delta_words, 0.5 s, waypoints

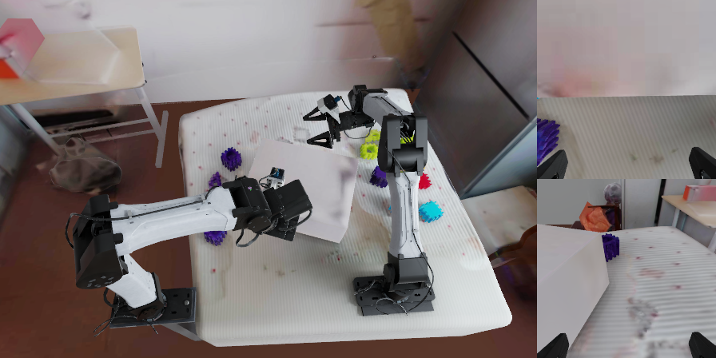R 123 770 664, -96 26 -7, -7 1 100, 95. L -2 716 329, 10 92 39, 96 2 -28, 95. Camera 865, 0 85 53, 100 1 0

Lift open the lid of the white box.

R left 34 up 2 near 23 tipaway 2 ccw 1 tipright 1 L right 7 down 63 away 20 tipnear 12 cw 1 tipleft 3
